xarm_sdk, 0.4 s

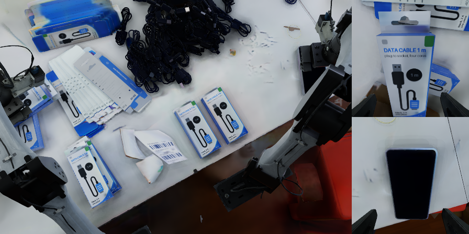R 183 -526 65, -1 2 -100, -44 -90 -2, 92. L 477 246 118, 3 1 -100, -99 -15 -3, 87. Camera 75 -6 1078, 17 -10 -98, -49 -87 0
right.set_servo_cartesian([182.5, -526.3, 65.4, -179.0, 0.9, -25.9])
right.set_gripper_position(850)
left.set_servo_cartesian([477.0, 246.3, 117.8, -178.5, 0.5, -81.3])
left.set_gripper_position(806)

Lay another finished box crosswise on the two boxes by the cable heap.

right.set_servo_cartesian([182.7, -526.2, 65.6, -179.0, 1.0, -25.9])
left.set_servo_cartesian([477.9, 247.4, 91.6, -181.2, 0.4, -80.8])
left.set_gripper_position(762)
